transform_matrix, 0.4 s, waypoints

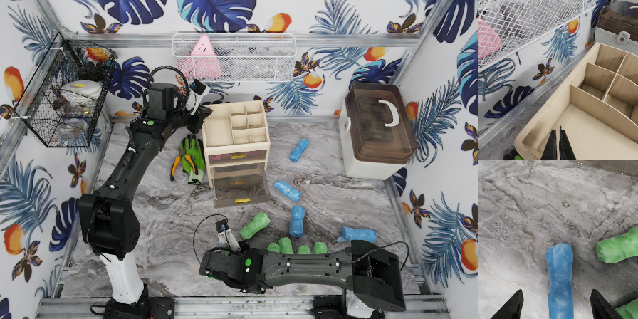R 155 49 96, 55 22 -81, 39 -92 1, 64. L 530 113 295, 63 -65 -44, -73 -68 -4, 5. Camera -86 26 944, 56 -1 -83, -1 -100 1
right matrix: 0.743 0.386 0.546 0.155 0.315 -0.922 0.224 0.049 0.590 0.005 -0.807 0.096; gripper: 0.064
left matrix: 0.274 -0.730 0.626 0.530 -0.342 -0.683 -0.646 0.113 0.899 -0.038 -0.437 0.295; gripper: 0.005

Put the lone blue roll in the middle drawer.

right matrix: 0.747 0.395 0.535 0.153 0.338 -0.918 0.206 0.044 0.573 0.027 -0.819 0.083
left matrix: 0.357 -0.719 0.596 0.526 -0.355 -0.695 -0.625 0.117 0.864 0.011 -0.503 0.269
